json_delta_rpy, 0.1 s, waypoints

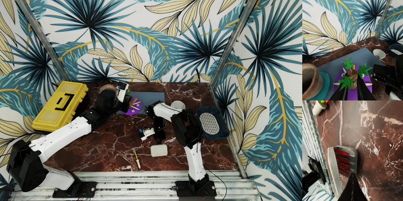R 234 -125 34, -48 -5 -88, 87 8 -48, 0. L 393 46 273, 81 -47 -36, -50 -87 -1, 15. Camera -115 -56 882, 62 -2 -78, -1 -100 2

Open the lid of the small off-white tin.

{"right": {"position": {"x": -9.7, "y": 0.7, "z": -16.3}, "rotation": {"roll": -0.3, "pitch": 0.7, "yaw": 0.2}}, "left": {"position": {"x": 0.1, "y": 0.1, "z": 0.3}, "rotation": {"roll": 0.3, "pitch": 0.2, "yaw": 0.0}, "grip": 0.00}}
